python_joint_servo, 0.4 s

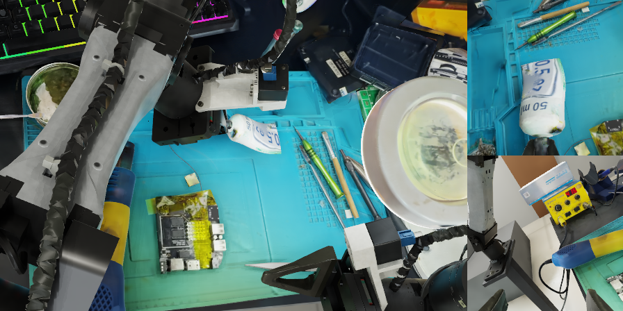R joints 29 103 17 81 -56 24, 217 -32 127, 9 99 -5, 87 -10 -47, 61. L joints -25 136 115 -51 39 66, 431 -5 78, -4 -67 -74, -99 11 -4, 10. Camera 151 200 707, 34 -31 -89, -10 -95 29
right.servo_j([0.498, 1.804, 0.296, 1.418, -0.976, 0.420])
right.gripper.move(0.061)
left.servo_j([-0.432, 2.374, 2.001, -0.883, 0.673, 1.160])
left.gripper.move(0.010)

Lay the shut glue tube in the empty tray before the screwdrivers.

right.servo_j([0.504, 1.797, 0.295, 1.437, -0.972, 0.424])
right.gripper.move(0.062)
left.servo_j([-0.469, 2.654, 2.299, -0.611, 0.717, 1.035])
left.gripper.move(0.000)
